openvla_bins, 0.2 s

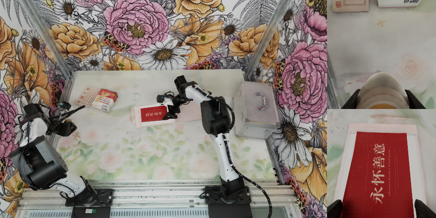R 0 11 1106, -70 48 53, -17 -83 54, 95. L -460 84 967, 17 7 98, 94 29 -18, 51. Camera 966, 0 -54 -84

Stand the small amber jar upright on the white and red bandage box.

128 122 117 128 128 128 255 140 110 138 128 133 137 129
